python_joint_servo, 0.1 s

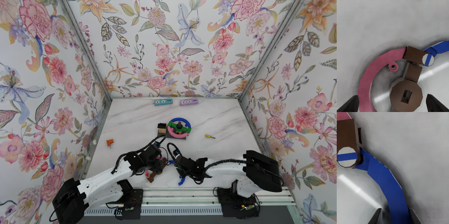R joints 70 91 41 -15 15 29, 156 -10 17, 39 30 -87, 61 -80 -1, 29. L joints -49 59 34 -41 -5 -24, 163 144 72, 35 -24 -91, -42 -90 8, 76. Camera -128 70 892, 63 -1 -77, -1 -100 0
right.servo_j([1.214, 1.582, 0.717, -0.256, 0.261, 0.508])
right.gripper.move(0.029)
left.servo_j([-0.847, 1.025, 0.587, -0.716, -0.092, -0.411])
left.gripper.move(0.076)

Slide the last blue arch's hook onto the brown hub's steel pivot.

left.servo_j([-0.933, 0.919, 0.502, -0.675, -0.095, -0.259])
left.gripper.move(0.075)
